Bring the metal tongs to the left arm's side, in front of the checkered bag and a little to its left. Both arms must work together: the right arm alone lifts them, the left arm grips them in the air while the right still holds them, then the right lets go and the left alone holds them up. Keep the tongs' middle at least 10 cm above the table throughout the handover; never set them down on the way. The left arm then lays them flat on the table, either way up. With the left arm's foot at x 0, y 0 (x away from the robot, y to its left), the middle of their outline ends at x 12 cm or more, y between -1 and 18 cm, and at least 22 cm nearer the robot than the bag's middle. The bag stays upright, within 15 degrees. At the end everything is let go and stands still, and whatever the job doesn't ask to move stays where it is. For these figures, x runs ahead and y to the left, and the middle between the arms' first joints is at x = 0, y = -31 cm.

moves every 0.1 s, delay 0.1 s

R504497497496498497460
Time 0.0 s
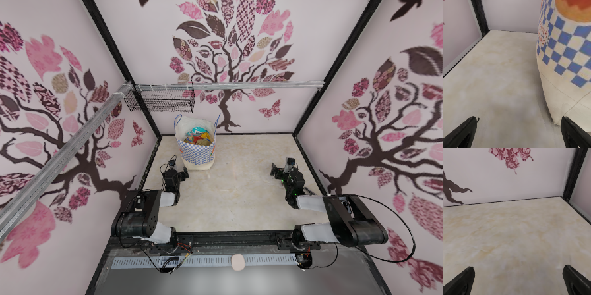C550 R590674363506525597600504492094 L429684360478538590597501523094

R508493493493497495460
R515487488488494491477
R518484486484492488500
R519491483479489487500
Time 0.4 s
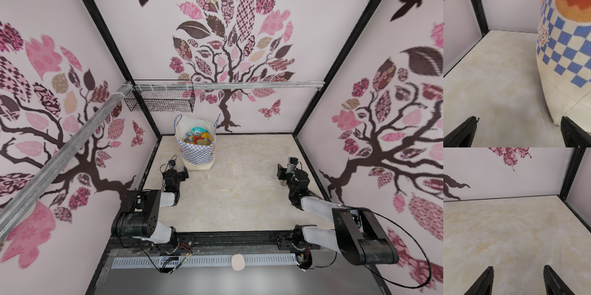C550 R596668360507530595600498493052 L429684360478538590597501523094

R517502479474487486500
R516512474471485487500
R515514472470484488500
R515512470471483489500
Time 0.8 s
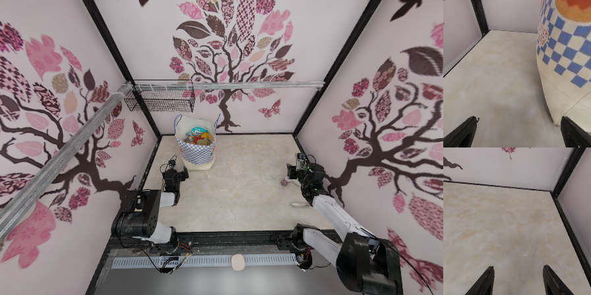C550 R605666355505549587599485503052 L429684360478538590597501523094

R515509470473482490500
R515509469473482491500
R515512469473481492500
R514514468473481494500
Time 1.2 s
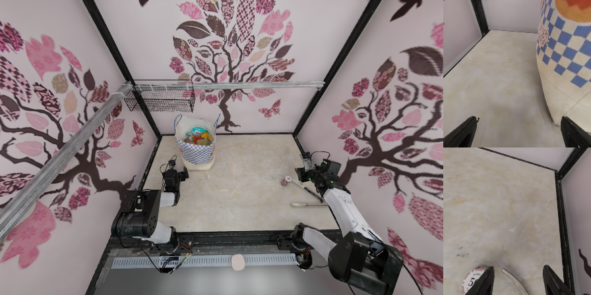C550 R614666348503569573595477518052 L429684360478538590597501523094

R515514467474480495500
R515515467475480496500
R515515468475480497500
R514517468475479498500
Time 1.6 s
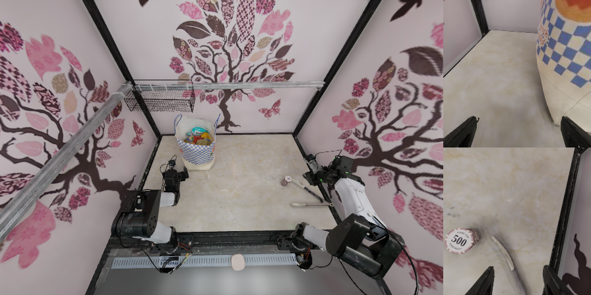C550 R623670340499584554590478537052 L429684360478538590597501523094

R515517468476479499500
R515519469477480499500
R513519471479482500500
R509517475482484501500
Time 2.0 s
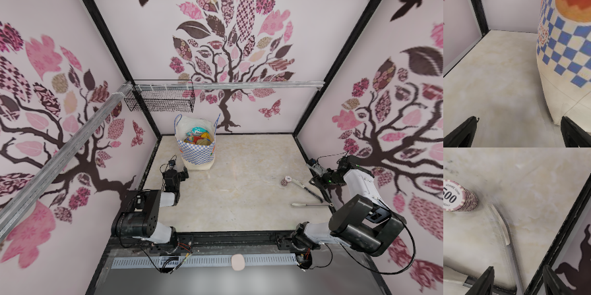C550 R630676333493594534582486555052 L429684360478538590597501523094

R503510481488488501500
R502508484490490501500
R501507486491491501500
R503508488491492502500
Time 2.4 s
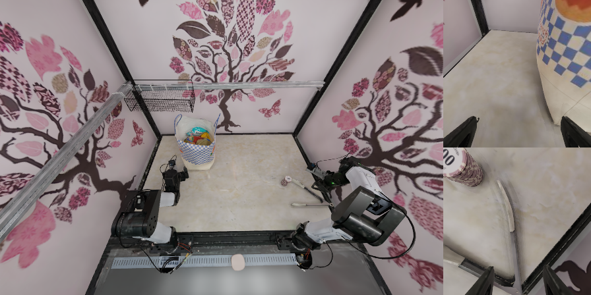C550 R632679329491597524576491564052 L429684360478538590597501523094

R502508488492493502500
R502507489492494502500
R501506490493494502500
R502506490493495502500
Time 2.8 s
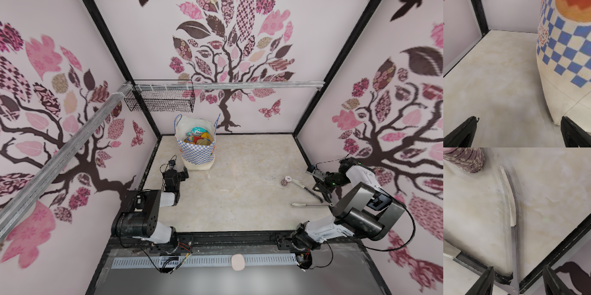C550 R634682328490598518573494568052 L429684360478538590597501523094

R501505490493495503500
R499503491494497503500
R498500492495497503500
R496499492496498503500
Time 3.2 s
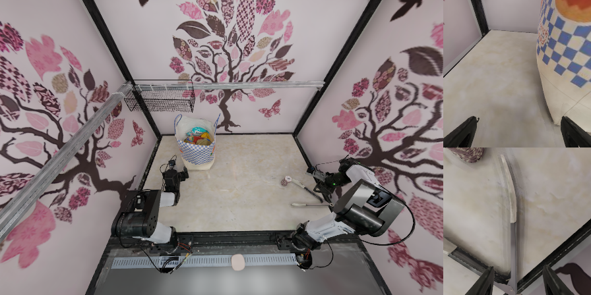C550 R636684327490598515571496571052 L429684360478538590597501523094

R496499493497499503500
R496499493497499503500
R496499493497499503500
R496499493497499503500
R496499493497499503500
R496499494497499503500
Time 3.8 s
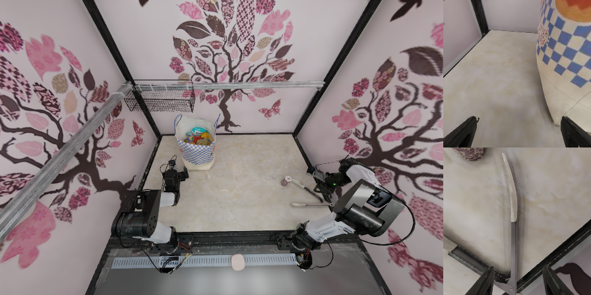C550 R636684327489598515570497571052 L429684360478538590597501523094

R496499495497500502500
R496499496497500502500
R497499496497500502500
R497499496498500502500
R497499496498500502500
R496500496498500502500
R496500496498500502500
R496500496498500502500
R497500496498500502500
R497500496498500502500
R497500497498500502500
R497500497
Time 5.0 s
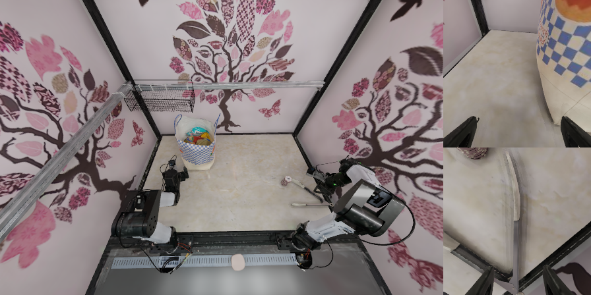C550 R635684326489598514570498571052 L429684360478538590597501523094

R497499497
R497499497
R497500497
R498500498
R497512499
R496522500498501502500
R495530501498502502500
R496525501
R498520503
R498517504
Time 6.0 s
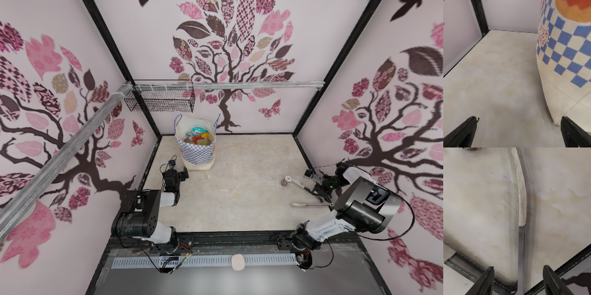C550 R635691326487598512571500570052 L429684360478538590597501523094

R496518503
R495518501
R495516502499502501500
R496514502
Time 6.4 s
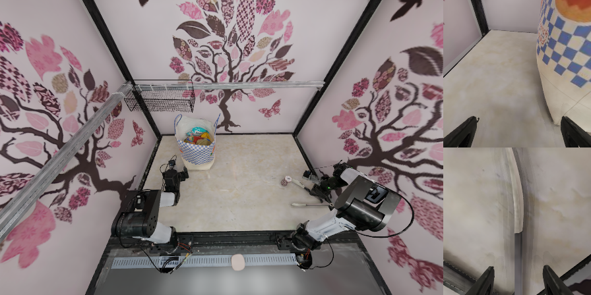C550 R635695326488598513572500570052 L429684360478538590597501523094

R495514501
R495514501
R495512500
R495509500
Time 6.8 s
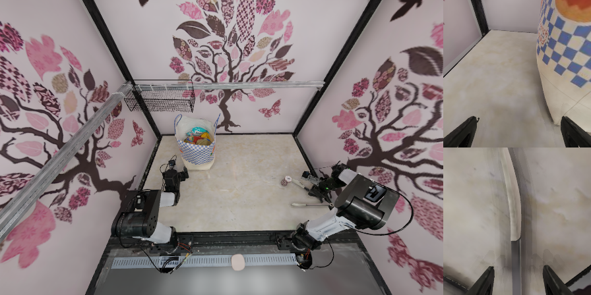C550 R635698327488598513572499569052 L429684360478538590597501523094

R495506499
R494505498
R494505498
R494505498
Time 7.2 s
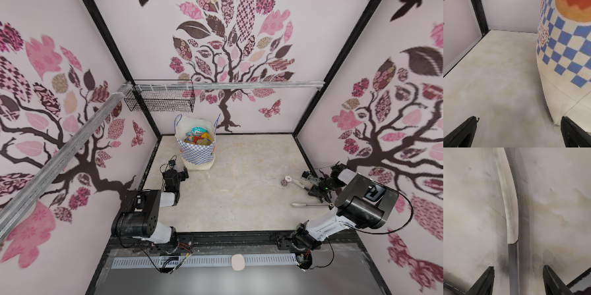C550 R635698327489598514572499569052 L429684360478538590597501523094

R494505498
R494505498
R494505498
R495505498
R496503498
R498501499
hold
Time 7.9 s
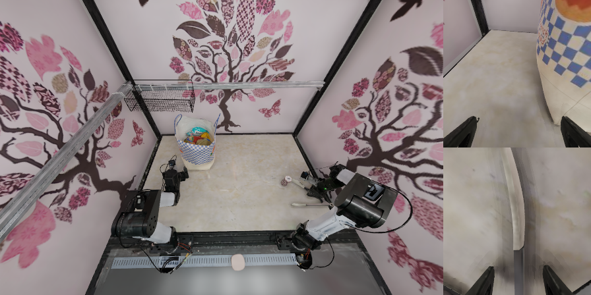C550 R634700327487598512573501569052 L429684360478538590597501523094

hold
hold
R500500500500500500460
R500500500500500500460
R500500500500500500468
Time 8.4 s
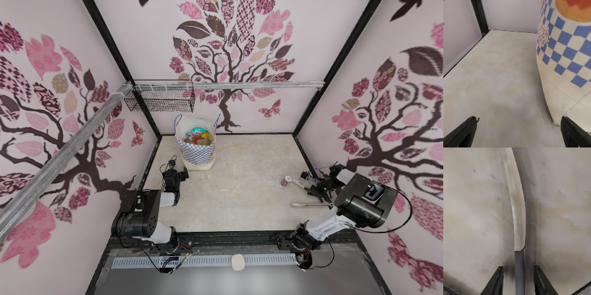C550 R634700327487598512573501569013 L429684360478538590597501523094

R500500500500500500488
R500500499500500500493
R500500499500500500493
R500500499500500500493
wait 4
R498486499501502501493 L501492493501504498460
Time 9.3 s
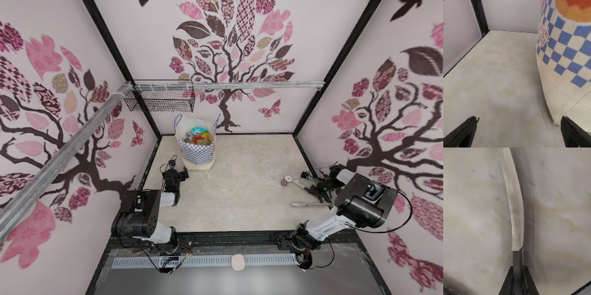C550 R634700327487598512573501569009 L429684360478538590597501523094

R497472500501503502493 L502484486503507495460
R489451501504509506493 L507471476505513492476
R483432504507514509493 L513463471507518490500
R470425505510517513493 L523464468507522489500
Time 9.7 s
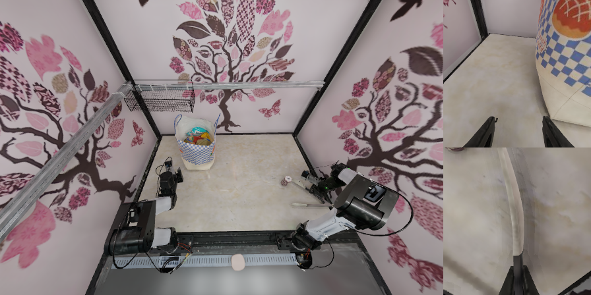C550 R632691327486598515576502565000 L428674354486532594598494517052

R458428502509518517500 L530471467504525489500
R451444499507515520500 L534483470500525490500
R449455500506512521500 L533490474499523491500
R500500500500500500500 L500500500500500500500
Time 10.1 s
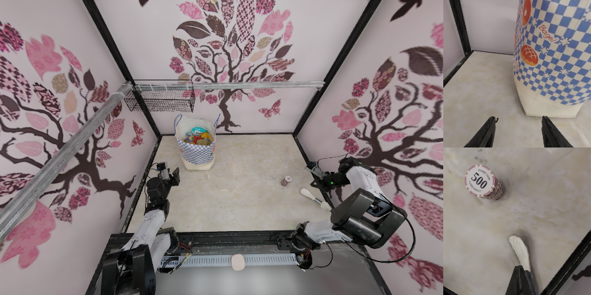C550 R621674327476594525584507553000 L434662346508522597599485496052

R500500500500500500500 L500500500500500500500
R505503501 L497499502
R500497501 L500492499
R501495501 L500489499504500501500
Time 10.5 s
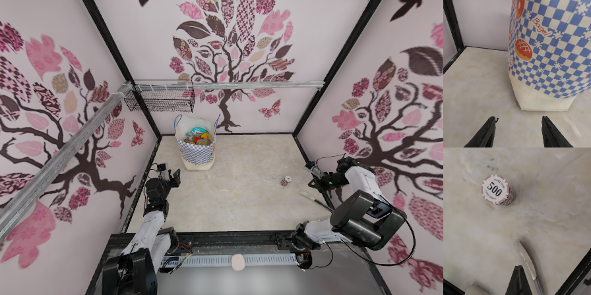C550 R620675327475594524584509553000 L434663346508524597599484496052

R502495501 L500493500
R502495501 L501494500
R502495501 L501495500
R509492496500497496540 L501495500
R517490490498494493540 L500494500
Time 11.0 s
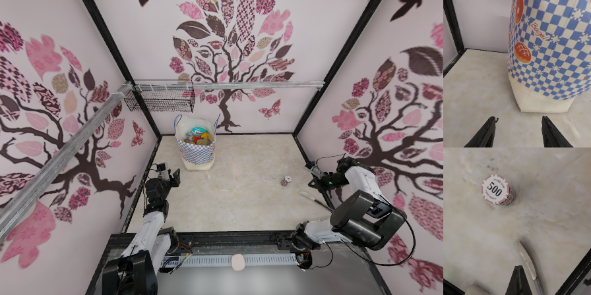C550 R620675327475594523584509554016 L434663346508524597599484496052

R528493482495489488536 L500494500
R537497476493486485512 L500494500
R531500479493487487506 L500495500
R528506480492486488500 L500494500
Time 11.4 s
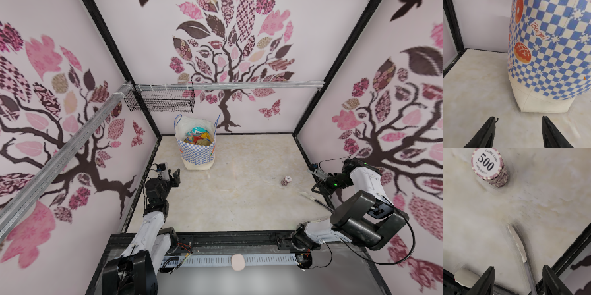C550 R628675321484597516580503560051 L434663346507524597599484496052

R526508483492485488500 L499495500
R526511483493486488500 L499495500
R521509488495489491500 L500496500
R517510490495491492500 L501496500
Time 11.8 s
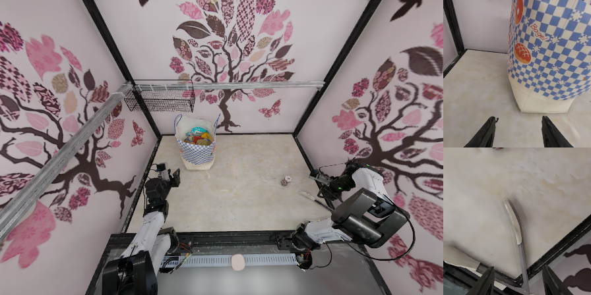C550 R634678316492599508572501569051 L434663346507524597599484496052

R516509494496491493500 L500496500
R514510494496492494500 L500496500
R513509495497493494500 L500496500
R512508495497494495500 L500496500
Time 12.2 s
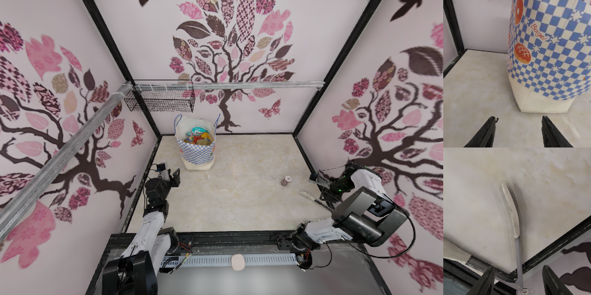C550 R637682314497600503567500574051 L434663346507524597599484496052

R511507495498494495500 L499496500
R511506496498495495500 L500496500
R511506496498495495500 L500496500
R510504497498496496500 L500496500
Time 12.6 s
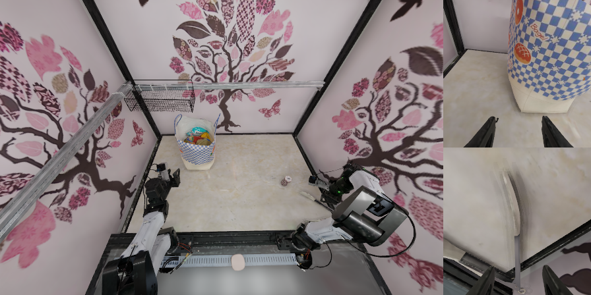C550 R639684313500600501564499577051 L434663346507524597599484496052

R508502498499497497500 L500496500
R507500499 L500496500
R505500499 L501496500
R505499499 L501496500
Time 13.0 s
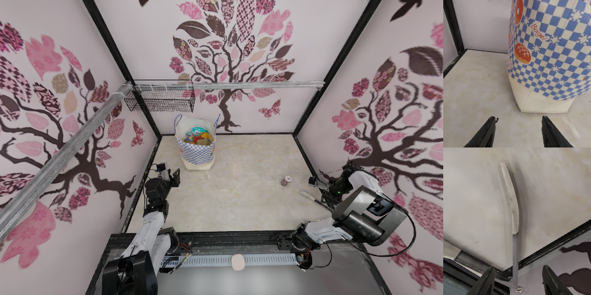C550 R640685313502600500563499578051 L434663346507524597599484496052

R505499499 L500496500
R504499499 L499496500
R504499499 L500496500
R504499499 L501496500
R504499499 L500496500
R504499499 L500496500
R504499499 L500496500
R503499500 L500496500
R502499500 L499496500
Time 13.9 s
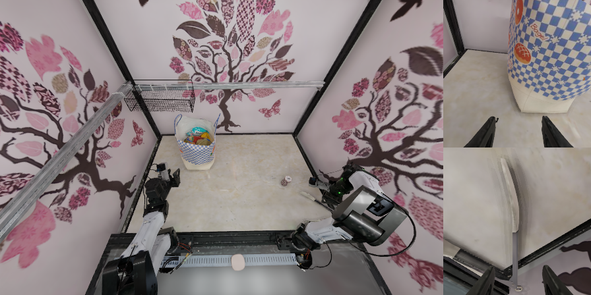C550 R640685312502600500562499578051 L434663346507524597599484496052

R502499501 L500496500
R502499501 L501496500
R502499501 L500496500
R502499501 L500496500
R502499501 L500496500
R502499501 L500496500
R501498501 L500496500
R501498501 L500496500
R501498501 L500496500
R501498501 L500496500
R501498501 L500496500
R501498501 L500496500
R501509501 L500496500
R500518500 L500496500
R499525499500501500500 L501496500
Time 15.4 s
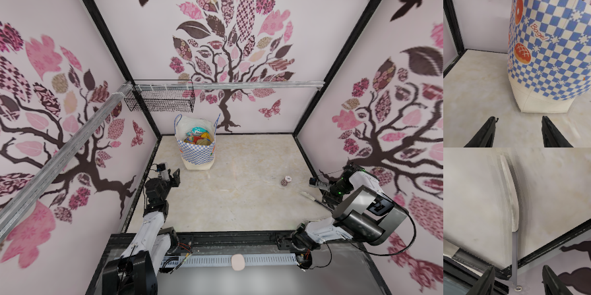C550 R641686312503600500562498579051 L434663346507524597599484496052

R498521498 L500496500
R499518499 L500497500
R500515499 L500498500
R499516498 L500498500
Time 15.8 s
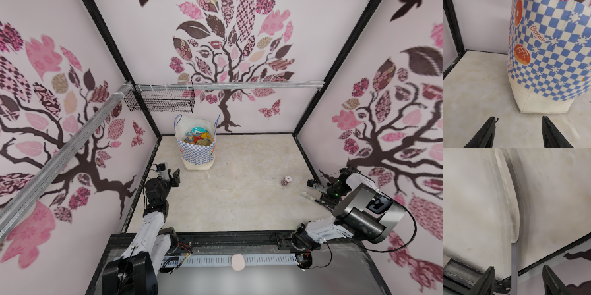C550 R641692312503600500562498579051 L434662346507523597599484496052

R498516497499502501500 L500498501
R498514498 L500498500
R498514498 L500498500
R497513497 L501498500
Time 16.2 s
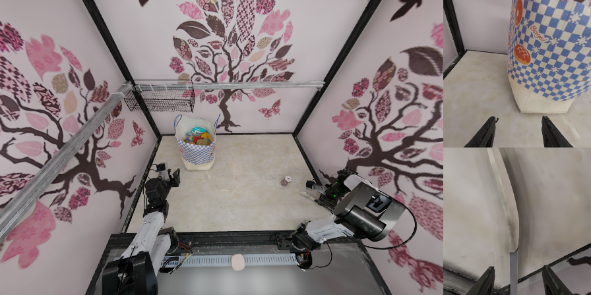C550 R641695312503600500562498578051 L434662346507523597599484496052

R497513497 L500498500
R496510497 L500498501
R497507497 L500498500
R497505497 L500498500
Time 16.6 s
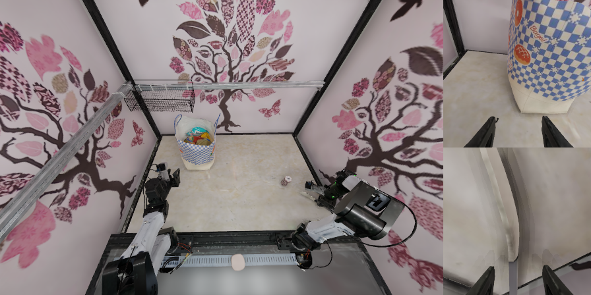C550 R641697312503600500562498578051 L434662346507523597599484496052

R496505496 L500498501
R496505496 L500498501
R496505496 L500498500
R495504496 L500498501
R495504496 L501498500
R495505495 L500498501
R496504496 L500498501
R496504496 L500498500
R496504496 L500498500
R496504496 L500498500
R496504496 L500498501
R496504496 L500498501
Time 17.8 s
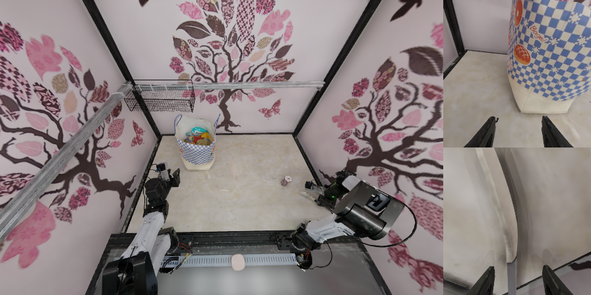C550 R641698312503600500562498578051 L434662346507523597599484496052

R497503497 L500498501
R499502499 L500498500
L500498501
hold
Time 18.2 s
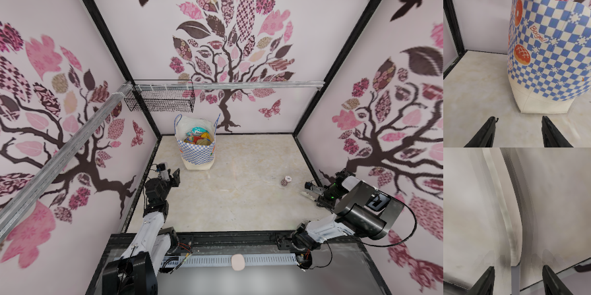C550 R640698312502600500563499578051 L434662346507523597599484496052

L500498501
L501498500
L500498500
L500498501
L500498500
L500498501
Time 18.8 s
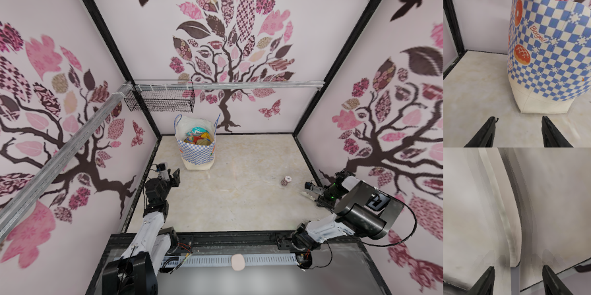C550 R640698312502600500563499578051 L434662346507523597599484496052

R499500499500501500460 L500498500
R499500500500500500460 L500498500
R500500500500500500469 L500498501
R500499500500500500489 L500498501
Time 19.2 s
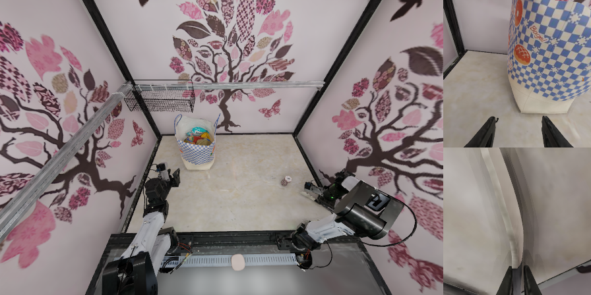C550 R640699311502600499563499577009 L434662346507523597599484496052

R500499500500500500493 L500498500
R500499500500500500493 L500498500
R500499500500500500493 L500498501
hold
L500498501
L500498500
L500498500
L500498501
L501498501
L501498500
hold
hold
L499498500
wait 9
R499485501501501500493 L502494493501503498500
R498471502502503501493 L503487486502506497500
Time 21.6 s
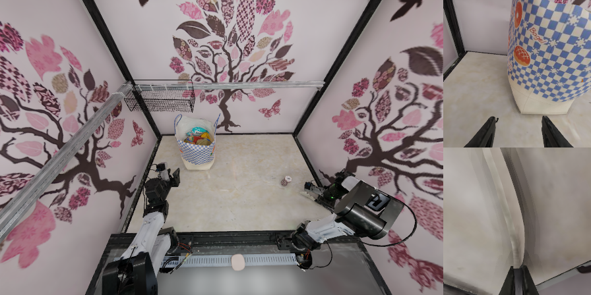C550 R640698311502600499564500577008 L434661346508522597599485496051

R492459504504507503493 L508484481502510495500
R486453505507511505493 L515489479500513494500
R478454503507513509493 L521494480498515493500
R479468501505511509493 L518500485496513494500
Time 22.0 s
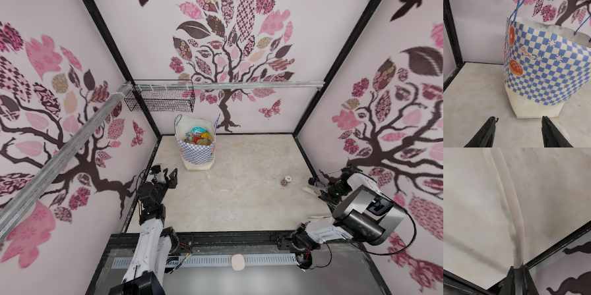C550 R639685313501600504569496572008 L435653340515513598598484487051

R474472503505510511493 L519500487496513493500
R468472504506510512493 L520498487496513493500
R464466508508511513493 L522494485497514493500
R470469508508509510493 L518494488497511494500
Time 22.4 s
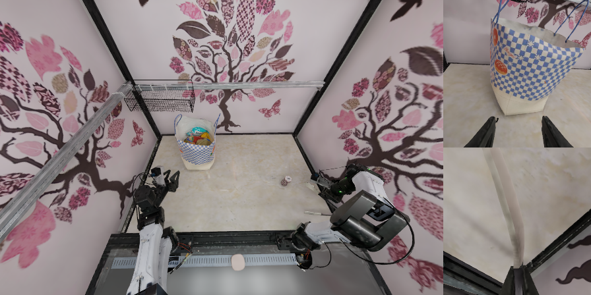C550 R633676313493599508577500563008 L440651336526512596595480476051

R465472511508508512493 L519490489499511494500
R459475511507507514493 L520490489499512494500
R454473513508508516493 L522491488499513493500
R462476512508506513493 L518492490498511494500
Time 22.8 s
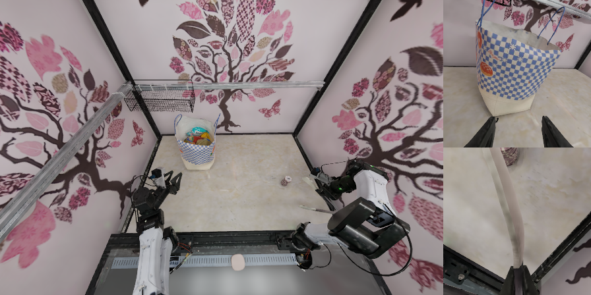C550 R624669315485598514581504558008 L445648332536508593592478467051

R461476512508506514493 L520491490499512495500
R458477512508506516493 L521491490498513495500
R452476514509506519493 L524490488499514494500
R462480512508505515493 L520491490499512495500
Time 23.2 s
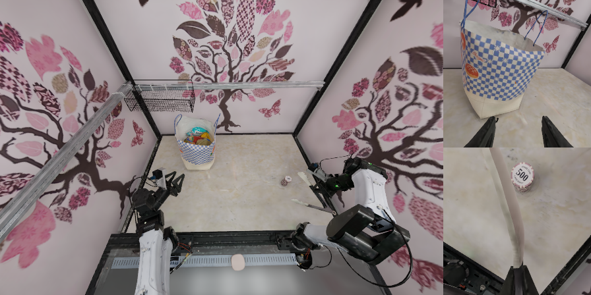C550 R613663317474594520584511554008 L450645330545506589587476457051

R460480512508504516493 L522491490499512495500
R457481514508503518493 L523491490499513495500
R452480515508503520493 L525490489500515495500
R449480514507503523493 L526488488501515495500
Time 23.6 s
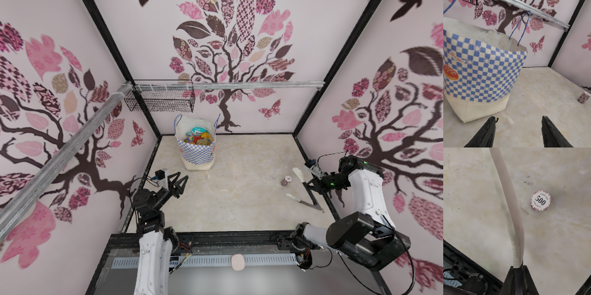C550 R602659320463589525583520552008 L456644327555504583581473448051

R447481513506502524493 L527487488502516495500
R449483511505502524493 L526488489501515496500
R447485511504501525493 L525490489501515496500
R447484512504501526493 L525492490500515496500
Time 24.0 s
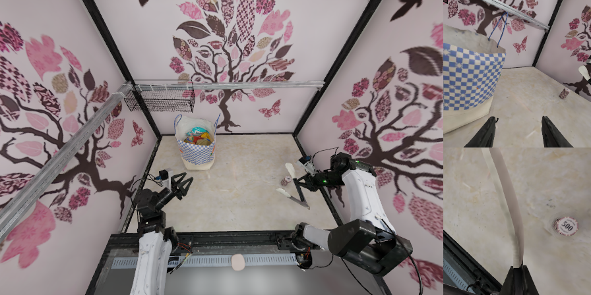C550 R588655322447581527579534552008 L464640324567499575571472436051

R451485513505500524493 L523493491500514496500
R452484514504500524493 L524494491500515496500
R451483514504499525493 L524495491500515496500
R453483514504499524493 L523496491499514496500
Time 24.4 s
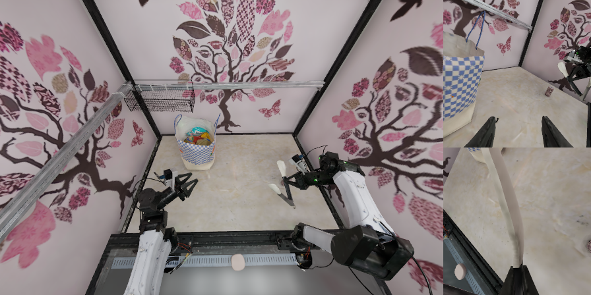C550 R574653324433569526570549552008 L471637321577495564560472425051

R452483513503498525493 L523498491499514496500
R451482514503498525493 L523498491499514496500
R454482513503497524493 L521499492499514496500
R453481513502497524493 L521499492499514497500
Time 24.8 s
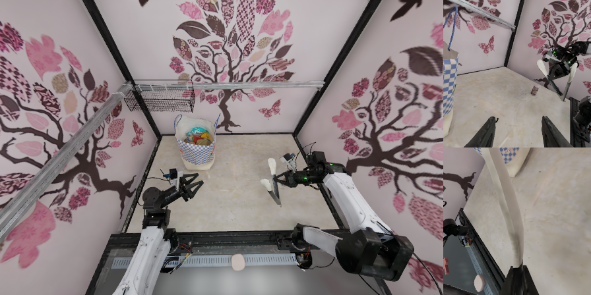C550 R561652325421557522559563551008 L478636319585492552548471417051

R451480513501496525493 L522498491499514497500
R452480512502495524493 L522498490500514497500
R451478512501494524493 L522498491500514497500
R451476512502494524493 L521498492500514497500
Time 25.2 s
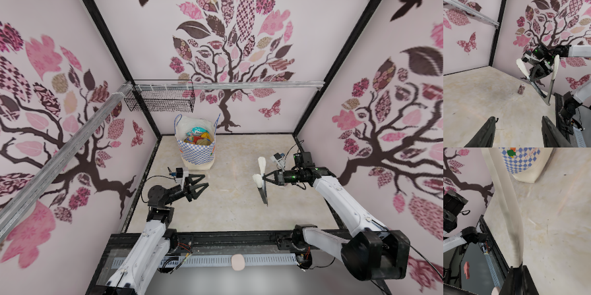C550 R547652327412544517546575547008 L485635316591489539535471411051

R451476511502493523493 L521498491500513497500
R450477510501492523493 L521496491501513498500
R450477510500492522493 L521495490501513498500
R451476508501491522493 L520494491502513498500
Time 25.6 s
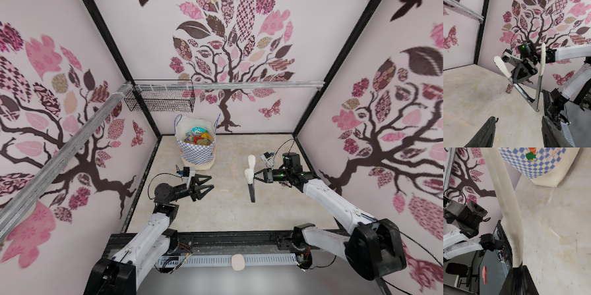C550 R533651329405529510531585542008 L492637314596488526522468408051

R463475505504493518493 L515493494502510498500
R469474503506493516493 L513492496502508498500
R473474501507494515493 L511492496502507498500
R473478499506493513493 L511493496501507498500
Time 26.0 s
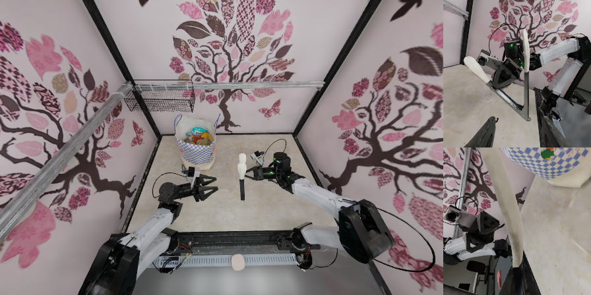C550 R522649331402518505519591538008 L496636312597486517513470405051

R476483497506494512493 L510495498500507499500
R480483496506495510493 L509496498500506499500
R484483496507495509493 L508496499500505499500
R486484497507496509493 L507497498500504500500
